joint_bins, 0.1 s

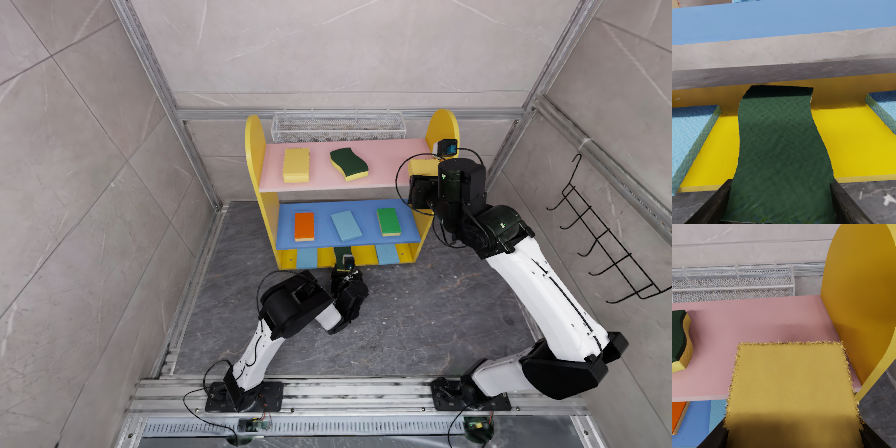R joints 33 83 105 -43 30 12, 382 -158 453, 94 2 -33, 2 -100 -3, 61. L joints -52 127 49 56 -54 -13, 384 27 51, 97 5 -22, 3 -100 -7, 57. Camera -120 61 888, 64 0 -77, 0 -100 0

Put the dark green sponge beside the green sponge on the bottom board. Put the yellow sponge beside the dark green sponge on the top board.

125 145 150 125 125 125 165 131 134 134 128 131 128 153
